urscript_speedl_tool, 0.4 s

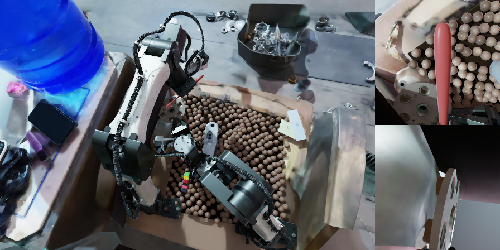R -116 726 264, -38 29 88, -14 -96 25, 15. L -62 590 333, 18 97 14, 63 -1 -77, 10. Camera 776, -9 94 32, 100 10 0

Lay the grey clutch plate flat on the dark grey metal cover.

speedl(in_tool([0.004, -0.001, -0.001, 0.00, 0.01, 0.00]), a=5) # right
rq_move(183) # right
speedl(in_tool([0.000, 0.000, 0.000, 0.00, 0.00, 0.00]), a=5) # left
rq_move(255) # left
